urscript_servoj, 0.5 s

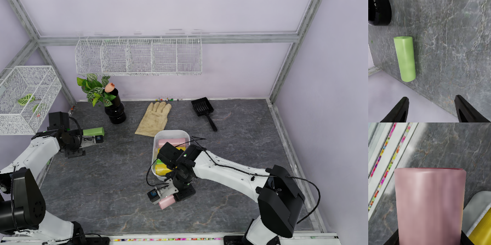R joints 53 92 69 -59 -15 -65, 149 -31 119, -12 27 -96, 87 50 3, 42. L joints 10 89 62 -33 1 89, 373 374 116, 49 8 -87, -85 -18 -49, 61. Camera -126 -67 871, 63 0 -77, -1 -100 -1
servoj([0.9337, 1.5984, 1.2078, -1.0372, -0.2611, -1.1402]) # right
rq_move(137) # right
servoj([0.1806, 1.5482, 1.0755, -0.5822, 0.0199, 1.5495]) # left
rq_move(86) # left

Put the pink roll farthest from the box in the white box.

servoj([0.8149, 1.7242, 1.3777, -1.0529, -0.2041, -1.1069]) # right
rq_move(255) # right
rq_move(83) # left
